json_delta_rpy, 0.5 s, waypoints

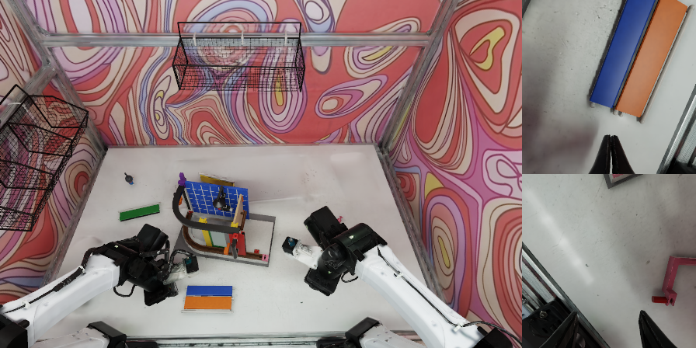R 156 -207 129, 11 13 -98, 86 -51 3, 53. L 146 179 45, -1 -31 -95, -93 -34 13, 0. Camera -120 -59 872, 64 -1 -77, -1 -100 0

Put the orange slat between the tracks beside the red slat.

{"right": {"position": {"x": -2.2, "y": -7.7, "z": 11.8}, "rotation": {"roll": -0.8, "pitch": -1.0, "yaw": 10.9}, "grip": 0.64}, "left": {"position": {"x": 10.1, "y": -0.1, "z": -14.0}, "rotation": {"roll": 2.1, "pitch": -7.0, "yaw": -20.9}}}
